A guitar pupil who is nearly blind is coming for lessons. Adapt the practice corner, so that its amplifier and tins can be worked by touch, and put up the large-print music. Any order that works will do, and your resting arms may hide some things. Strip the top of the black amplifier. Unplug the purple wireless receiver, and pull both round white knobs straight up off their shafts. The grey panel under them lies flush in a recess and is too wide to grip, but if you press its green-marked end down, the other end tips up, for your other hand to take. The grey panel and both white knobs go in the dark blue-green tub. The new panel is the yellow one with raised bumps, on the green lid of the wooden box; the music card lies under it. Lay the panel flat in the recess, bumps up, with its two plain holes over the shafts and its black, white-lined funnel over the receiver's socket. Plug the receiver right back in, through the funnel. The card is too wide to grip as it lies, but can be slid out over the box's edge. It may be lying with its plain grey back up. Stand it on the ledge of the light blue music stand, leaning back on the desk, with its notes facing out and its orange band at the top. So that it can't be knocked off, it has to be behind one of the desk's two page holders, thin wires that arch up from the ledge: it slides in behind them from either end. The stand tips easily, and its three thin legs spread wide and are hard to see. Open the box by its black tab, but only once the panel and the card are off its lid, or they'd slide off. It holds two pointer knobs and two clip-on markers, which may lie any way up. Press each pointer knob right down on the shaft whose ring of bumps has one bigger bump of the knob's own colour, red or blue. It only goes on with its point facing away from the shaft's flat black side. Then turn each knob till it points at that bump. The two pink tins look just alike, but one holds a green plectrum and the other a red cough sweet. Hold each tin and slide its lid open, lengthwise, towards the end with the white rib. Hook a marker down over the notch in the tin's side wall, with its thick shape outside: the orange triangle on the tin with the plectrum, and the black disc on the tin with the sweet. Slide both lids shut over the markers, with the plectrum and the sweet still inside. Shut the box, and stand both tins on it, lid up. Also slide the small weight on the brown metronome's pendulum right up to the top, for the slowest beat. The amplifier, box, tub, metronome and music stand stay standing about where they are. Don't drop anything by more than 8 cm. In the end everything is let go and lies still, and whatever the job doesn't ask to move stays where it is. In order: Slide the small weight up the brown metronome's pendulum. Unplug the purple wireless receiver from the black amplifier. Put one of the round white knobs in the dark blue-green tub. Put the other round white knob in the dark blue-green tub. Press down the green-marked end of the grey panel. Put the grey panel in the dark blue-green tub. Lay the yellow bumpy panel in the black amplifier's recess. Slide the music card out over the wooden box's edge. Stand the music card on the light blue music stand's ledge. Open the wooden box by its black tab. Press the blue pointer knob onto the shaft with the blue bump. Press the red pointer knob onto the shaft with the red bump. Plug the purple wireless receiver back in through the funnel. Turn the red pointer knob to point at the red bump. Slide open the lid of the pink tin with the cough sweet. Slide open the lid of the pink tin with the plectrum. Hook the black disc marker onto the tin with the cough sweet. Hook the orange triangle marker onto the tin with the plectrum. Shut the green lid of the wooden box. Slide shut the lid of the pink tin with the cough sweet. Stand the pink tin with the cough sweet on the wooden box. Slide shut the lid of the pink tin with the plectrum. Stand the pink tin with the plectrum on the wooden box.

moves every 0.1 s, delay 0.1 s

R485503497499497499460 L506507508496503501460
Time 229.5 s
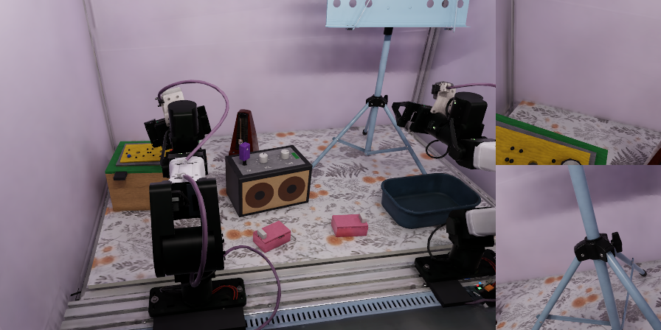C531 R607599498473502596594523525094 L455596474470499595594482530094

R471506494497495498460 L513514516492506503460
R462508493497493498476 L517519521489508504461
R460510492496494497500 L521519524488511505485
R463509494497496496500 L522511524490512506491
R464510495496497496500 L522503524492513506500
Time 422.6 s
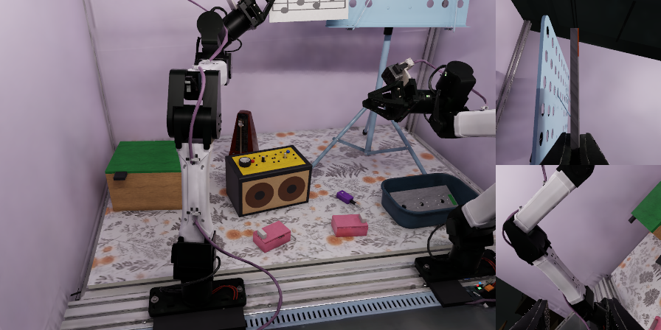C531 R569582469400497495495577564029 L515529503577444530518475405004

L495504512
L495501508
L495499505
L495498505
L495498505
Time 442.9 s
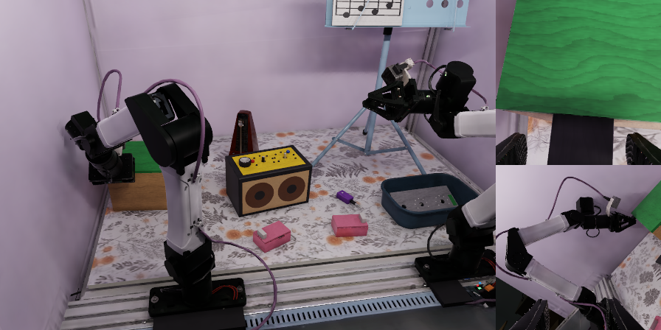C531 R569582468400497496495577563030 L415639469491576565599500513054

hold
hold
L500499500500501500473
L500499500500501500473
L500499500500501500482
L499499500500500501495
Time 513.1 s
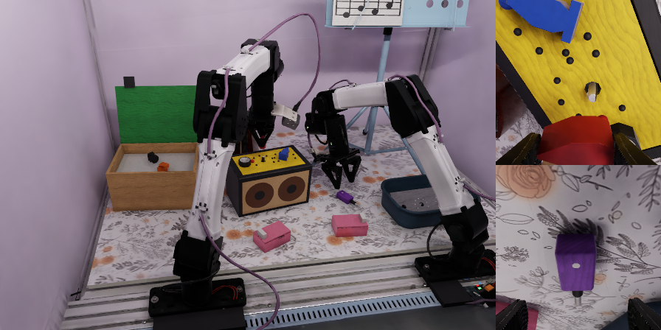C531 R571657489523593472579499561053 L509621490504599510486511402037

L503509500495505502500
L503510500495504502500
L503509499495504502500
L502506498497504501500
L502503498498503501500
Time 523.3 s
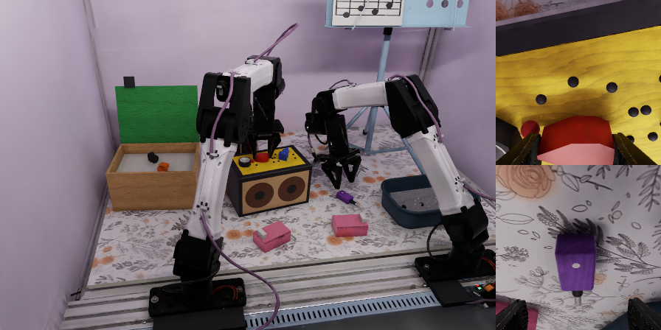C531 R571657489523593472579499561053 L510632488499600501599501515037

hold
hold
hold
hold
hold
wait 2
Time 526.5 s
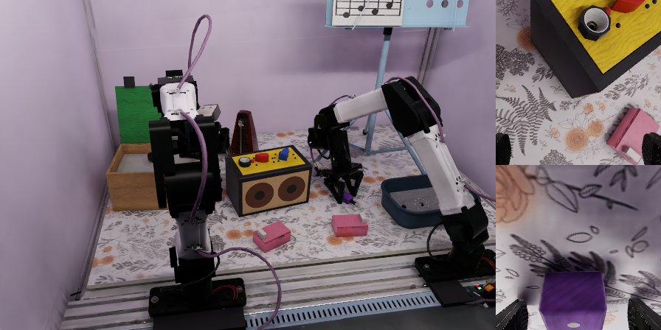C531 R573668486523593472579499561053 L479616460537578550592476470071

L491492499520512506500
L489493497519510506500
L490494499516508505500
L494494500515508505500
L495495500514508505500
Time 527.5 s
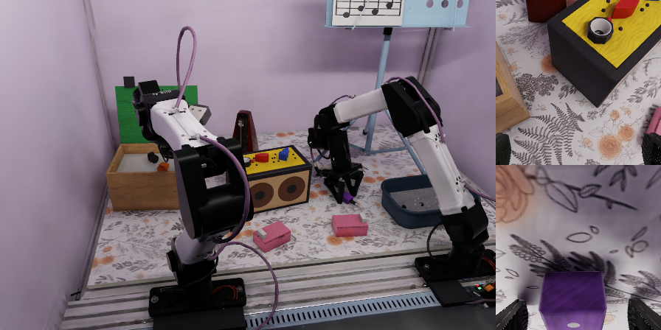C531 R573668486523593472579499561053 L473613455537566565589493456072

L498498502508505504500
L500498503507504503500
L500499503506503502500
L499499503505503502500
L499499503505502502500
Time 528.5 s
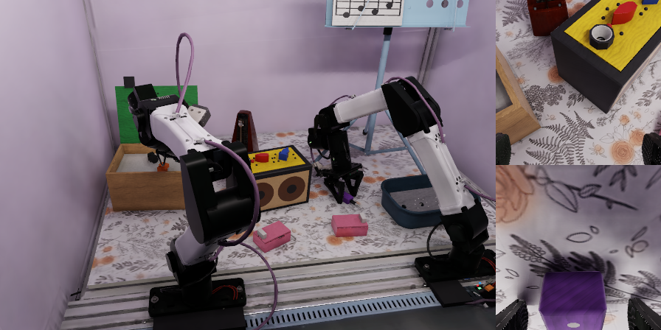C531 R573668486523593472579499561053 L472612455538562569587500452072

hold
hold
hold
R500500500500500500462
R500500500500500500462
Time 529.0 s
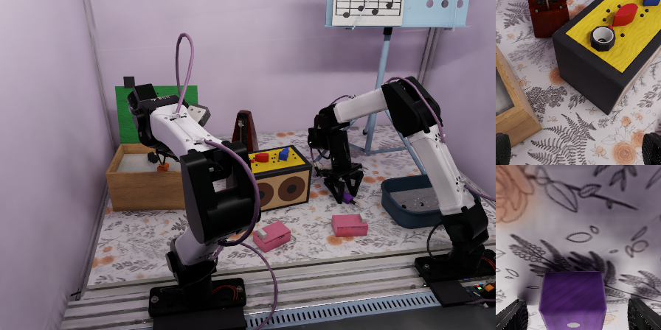C531 R573668486523593472579499561046 L472612455538561569587500452072

R500500500500500500476
R500500500500500500491
R500500500500500500491
R500500500500500500491
R500490500
R500480500
R500471500
R498463503
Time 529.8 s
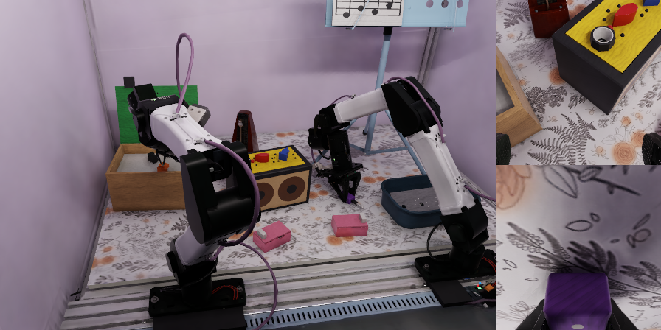C531 R574667485524592470579499561025 L472612455538561569587500452072

R496468506503500502490
R496477505
R498488503
R498494503
R497495504
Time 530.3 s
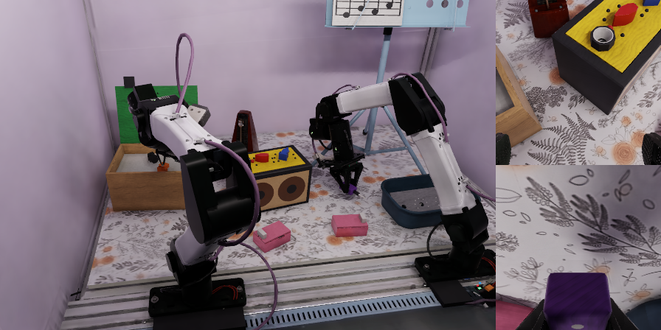C531 R574659485524593471579499561025 L472612455538561569587500452072

R496495505
R496495505
R497496504
R499499502
hold
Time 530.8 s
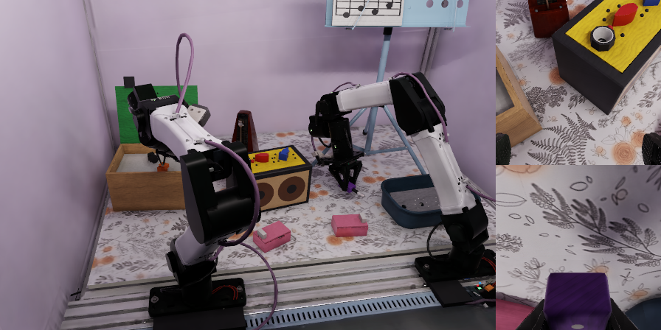C531 R573658486523593472579499561025 L472612455538561569587500452072

hold
R494489498506498504490
R487479496512496509490
R482470495518495512490
R476467494521493515490
R473472496521493515490
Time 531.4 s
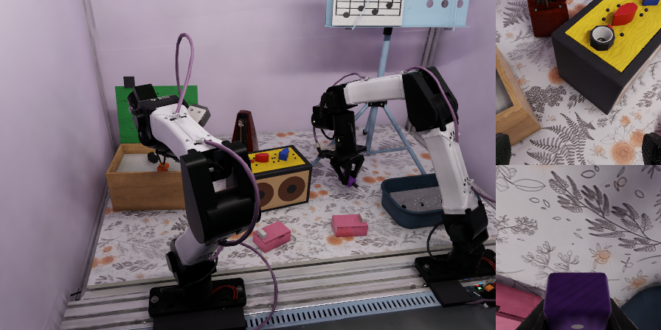C531 R571650485516597483578498562025 L472612455538561569588500452072

R474479497521493515490
R474483499520494515490
R473483500521494515490
R471481502522495516490
R470480504522495517490
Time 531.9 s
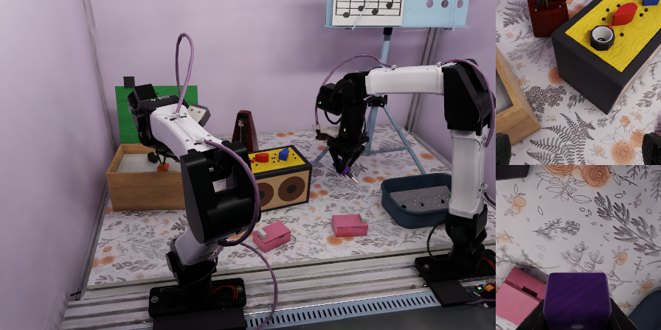C531 R565638480498600506573497568025 L472612455538561569588500452072

R469481504522495518490
R468481505522495519490
R467482505522495520490
R466481506522495520490
R465480506522495521490
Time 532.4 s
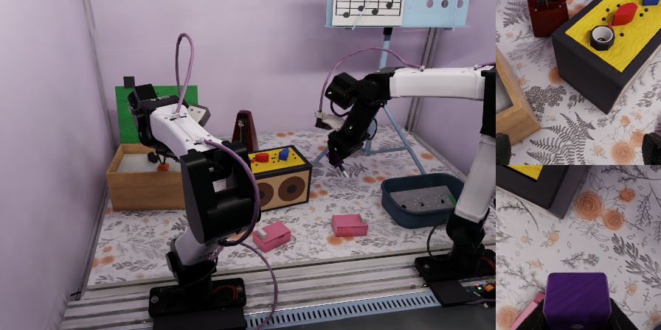C531 R558629477477593527569496572025 L472612455538561569588500452072

R464479507523495522490
R463479506522495523490
R463478506522496524490
R462476506522496525490
R462475506522496526490
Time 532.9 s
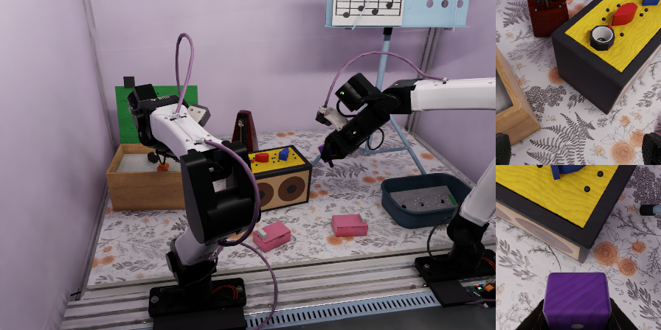C531 R550624474456579543565495576025 L472612455538561569588500452072

R462474505522496527490
R461472505522496528490
R458469502521495529490
R455466500521494529490
R463468501517495524490
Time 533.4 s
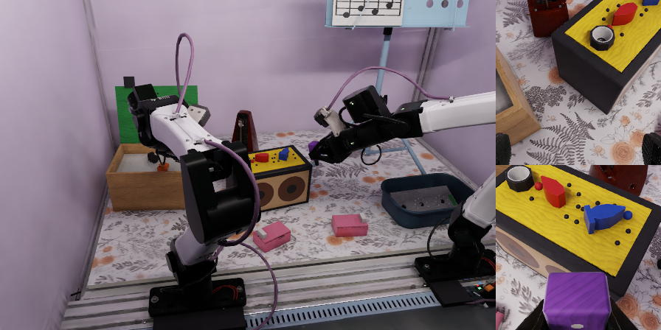C531 R541620472437557552561496579025 L472612455538561569588500452072

R465471500513496518490
R468477500510496512490
R468485497507495508490
R470486497506495507490
R472481499506496508490
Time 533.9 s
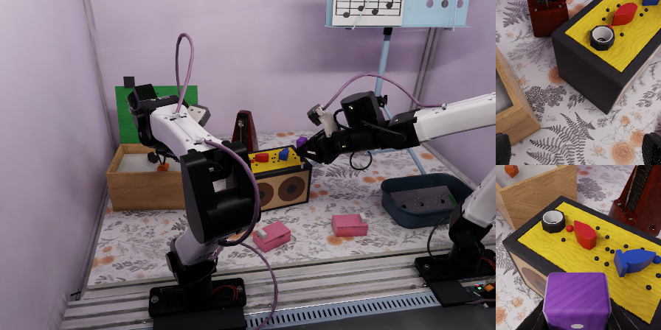C531 R533617470428545552557497582025 L472612455538561569588500452072

R474478499506496508490
R475480499506496508490
R476482499506496507490
R477485499506496507490
R477485498506496507490
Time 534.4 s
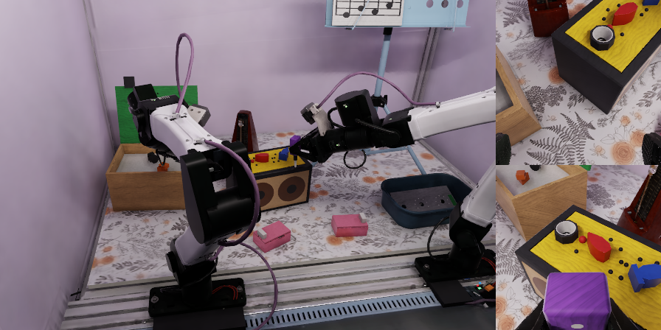C531 R528615469426544550555498583025 L472612455538562569588500452072

R479484499506497507490
R481484500506497507490
R483483501506498507490
R484484502505498507490
R485485502505498506490
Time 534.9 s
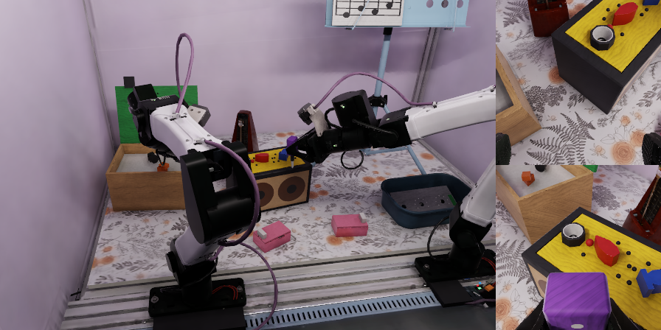C531 R527615468425544549554498584025 L472612455538562569588500452072

R485485502505498506490
R487487501505498506490
R490488501505499506490
R494488501504499505490
R497491502503500504490
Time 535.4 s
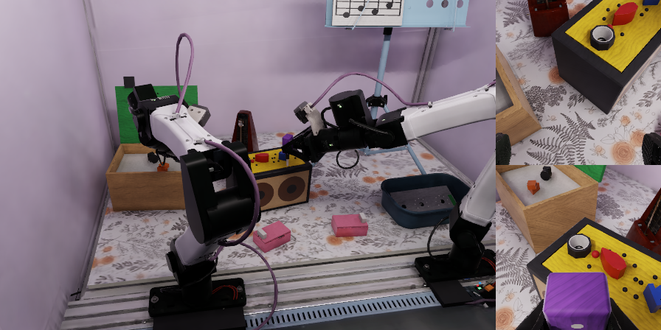C531 R523613468423540549552497585025 L472612455538562569588500452072

R499495502
hold
hold
R501503501
R502503501
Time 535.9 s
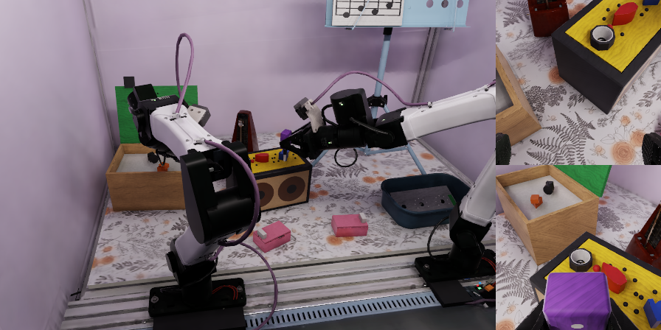C531 R522610468421536550552497585025 L472612455538562569588500452072

R502503500
R501503500
R501503500
R501503500
R501503500
R501503500
R501503500
R501503500
R501503500
R501503500
R490501506
R480500513
R470497519
R466490522
R466486522
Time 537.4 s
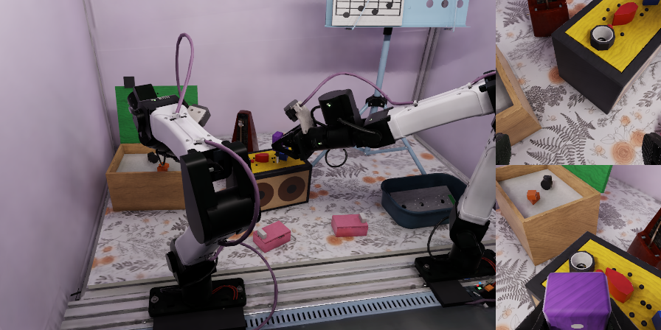C531 R516613471422539550552496585025 L472612455538562569588500452072

R468485523
R479489517
R482492515
R484494513
R481493514
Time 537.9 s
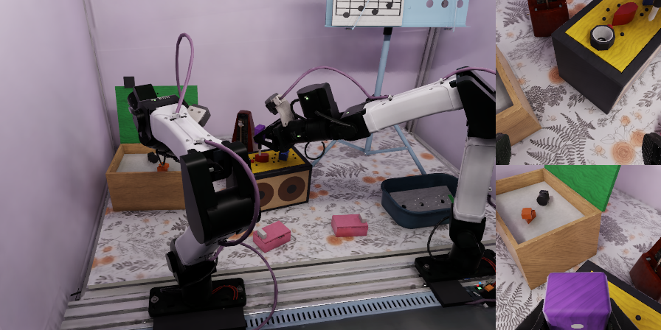C531 R506611478423538551554496584025 L472612455538562569588500452072

R486494511
R490497509501498502490
R492497508501498503490
R491496508501499504490
R491492507502499504490
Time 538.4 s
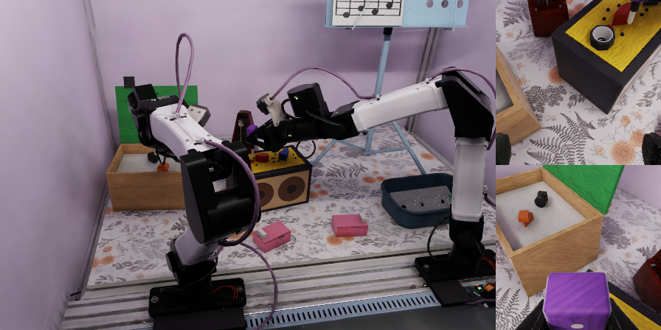C531 R501614481423539550553496585025 L472612455538562569588500452072

R491489507503499506490
R490487507503499507490
R489488508504499508490
R489490508503499507490
R492489507503499506490
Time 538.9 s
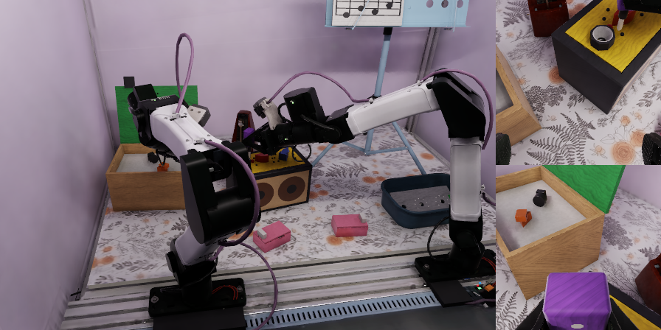C531 R499616482423538551553496584025 L472612455538562569588500452072

R494486506503499506490
R496484505503499506490
R496484505502499505490
R497486505502499504490
R497487505502499504490
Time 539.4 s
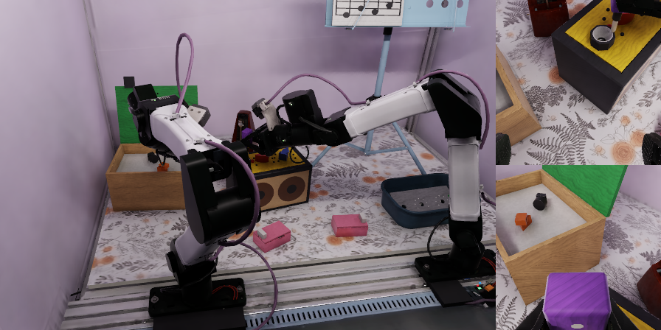C531 R498616482422536551553497584025 L472612455538562569588500452072

R497488504502499504490
R497491502501499503490
R498495500
R499498500
hold
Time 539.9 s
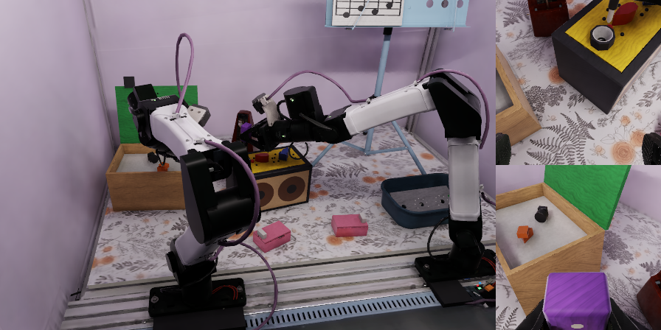C531 R497613483420533551553498585025 L472612455538562569588500452072

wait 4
R500506500
R499511501499500498490
R498515501499500497490
R499516501499500497490
R499513500499500497490
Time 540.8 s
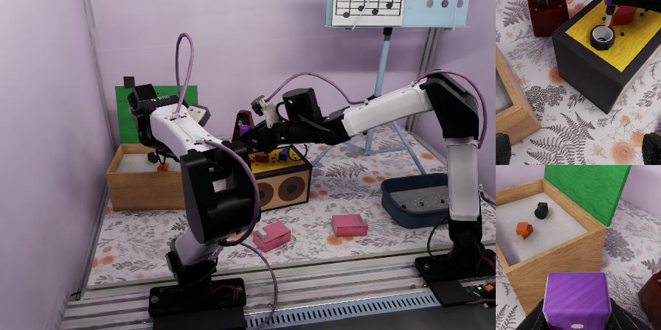C531 R497615484421534550553497585025 L472612455538562569588500452072

R499510500
R500510500499500498490
R499511500
R500509500
R500506500
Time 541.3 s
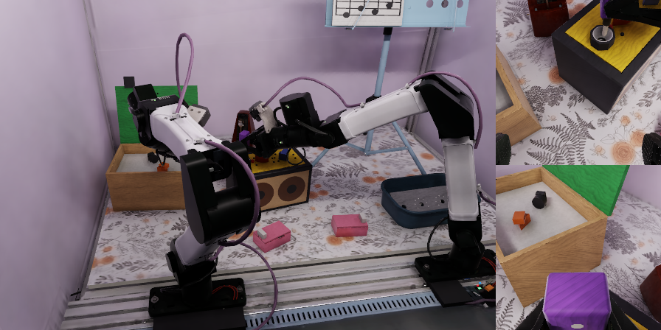C531 R496619484421537550552497585025 L472612455538562569588500452072

R500503500
R501502500
R501503500
R501503499
R501503499
R501504499
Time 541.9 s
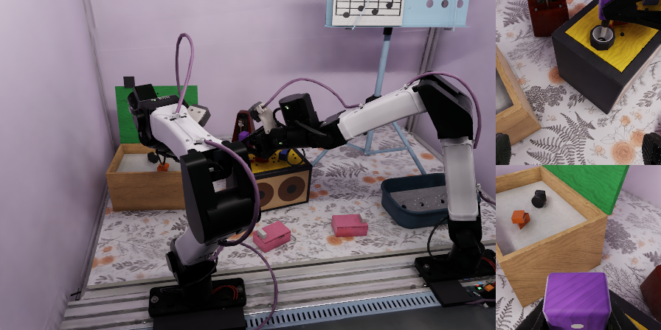C531 R496619484421536550552497585025 L472612455538562569588500452072

R501504499
R501504499
R501505499
R501504499
R501504499
R501504499
R501504499
R501503499
hold
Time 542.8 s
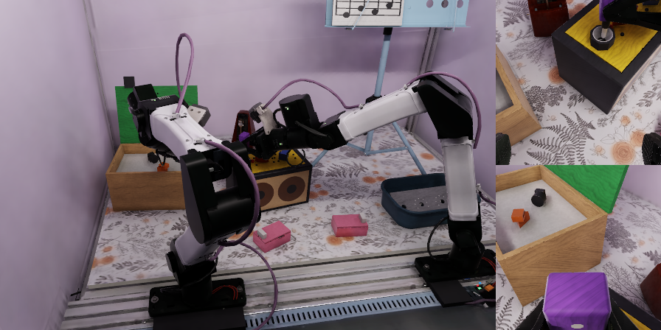C531 R496620484421537550552497585025 L472612455538562569588500452072

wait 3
R499501501500500499490
R498503501
R498506501499500498490
R498506501
R499505501498500497490
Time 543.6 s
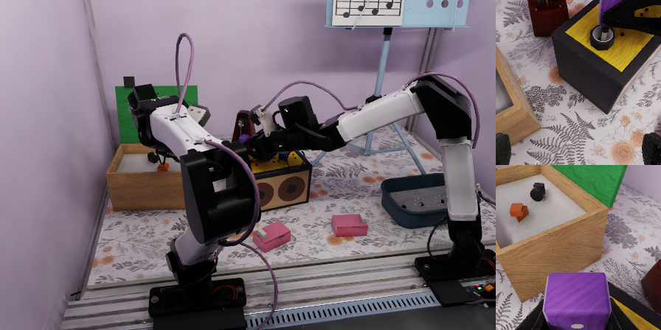C531 R496622484422538549552497585025 L472612455538562569588500452072

R500504500498500497490
R501505499498500496490
R502508499497500496490
R502510499497500495490
R503512498496500494490
R503515498496500494490
R503518498496500494490
R503521498497500495490
R502523499497500495490
R502524499497500495490
R502524498497500496490
R502522498498500497490
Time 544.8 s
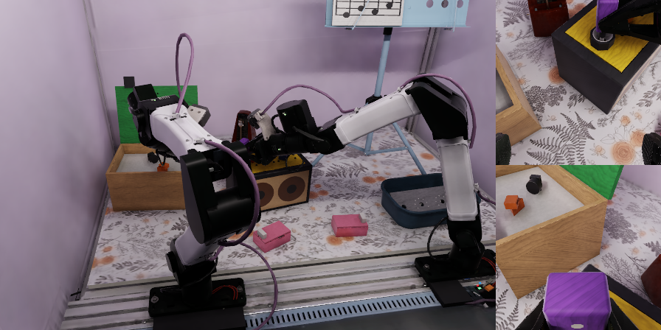C531 R496626485423540550553496585025 L472612455538562569588500452072

R502517498
R502515498
R503512498498500497490
R503510498
R503510498498500498490
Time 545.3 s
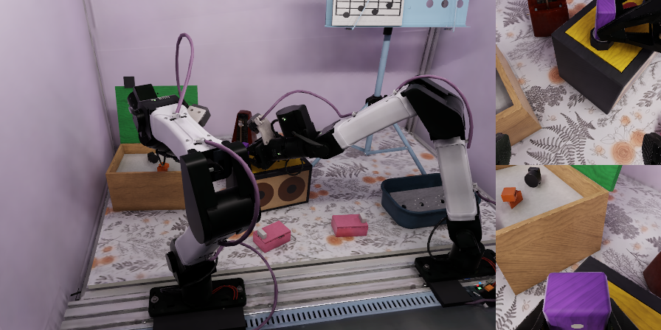C531 R496628485423539550553496585025 L472612455538562569588500452072

R502510498498500497490
R502509498498500497490
R502509498498500497490
R503509499498500497490
R504515498497500495490
R506520496495500493490
R506520496496500493490
R507524495495500491490
R508527495494500490490
R509530495493500489490
R509530495493500489490
R510532494493500488490
R511535493492500487490
R512538492491500485490
R512539492491500485490
R512538493491500486490
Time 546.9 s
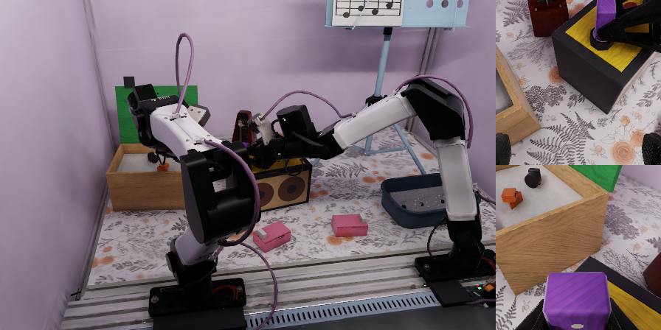C531 R496628485423539550553497585025 L472612455538562569588500452072

R512538493491500486490
R512538493491500486490
R512538492491500486490
R512538492491500486490
R512538492492500486490
R512538493492500486490
R512538493492500486490
R512538493491500486490
R512538493491500486490
R510533494493500488525
R509528494494500490525
R507523495495500492520
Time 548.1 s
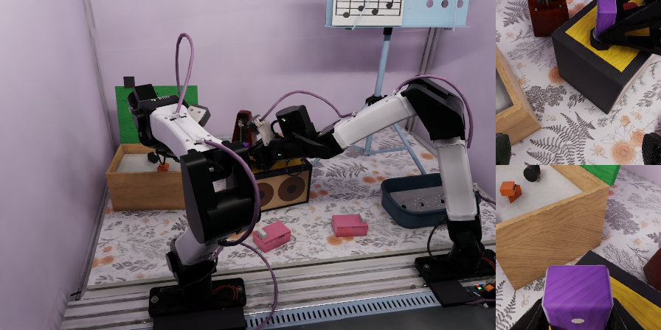C531 R497631484424543548552496585039 L472612455538562569588500452072

R503503501499501499500
R501498501500501500500
R500494502501501502500
R498490503502501503500
R497485504503501505500
R497485504503501505500
R497486504503501505500
R506482499503502505500
R513479494503502505500
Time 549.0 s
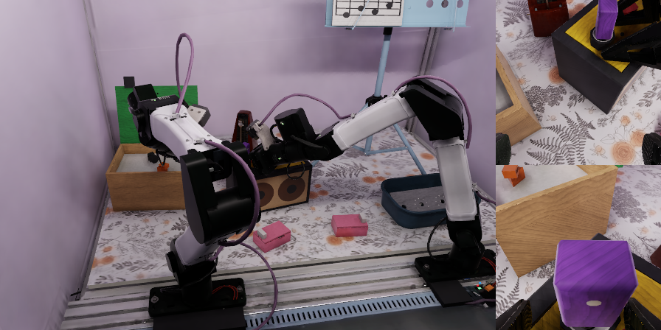C531 R497633483424545547551497586049 L472612455538562569588500452072

R518476491503502504500
R516476494502502503500
R513475496502502503500
R510473496502502504500
R512474495502502504500
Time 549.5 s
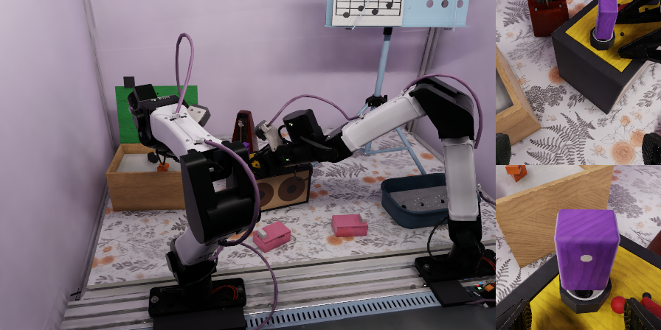C531 R502632481424545547551496586049 L472612455538562569588500452072

R511473495503502504500
R509472496503502505500
R508473496503502504500
R508474495502501504500
R507475495502501504500
